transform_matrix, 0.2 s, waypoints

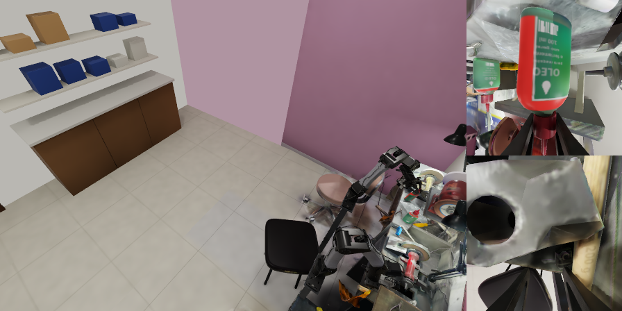R 250 -194 14, 24 2 -97, 16 -99 1, 48. L 344 559 119, 75 -46 -48, 53 85 3, 26. Camera -104 -964 1348, -44 58 -68, 80 60 0
right matrix: 0.958 0.162 0.238 0.250 0.160 -0.987 0.025 -0.194 0.238 0.014 -0.971 0.014; gripper: 0.048
left matrix: -0.392 0.530 0.752 0.344 0.274 0.847 -0.455 0.559 -0.878 0.027 -0.477 0.119; gripper: 0.026

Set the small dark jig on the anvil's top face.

right matrix: 0.951 0.164 0.264 0.260 0.163 -0.986 0.026 -0.180 0.264 0.018 -0.964 0.015
left matrix: -0.396 0.531 0.749 0.342 0.283 0.847 -0.450 0.558 -0.874 0.033 -0.485 0.107; gripper: 0.015
